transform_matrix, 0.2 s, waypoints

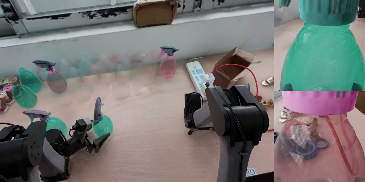R 328 -427 36, 0 -99 -14, -100 0 2, 91. L 361 101 38, 49 -86 -14, -87 -50 0, 77. Camera 5 -9 713, 61 -7 -79, -16 -99 -4
right matrix: 0.016 -1.000 -0.002 0.328 -0.142 0.000 -0.990 -0.427 0.990 0.016 -0.142 0.036; gripper: 0.091
left matrix: 0.072 -0.867 0.492 0.361 -0.122 -0.498 -0.859 0.101 0.990 0.002 -0.141 0.038; gripper: 0.077

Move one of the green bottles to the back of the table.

right matrix: 0.012 -1.000 -0.003 0.328 -0.150 0.001 -0.989 -0.427 0.989 0.012 -0.150 0.036; gripper: 0.092
left matrix: 0.100 -0.801 0.590 0.364 -0.103 -0.598 -0.795 0.106 0.990 0.018 -0.142 0.049; gripper: 0.066
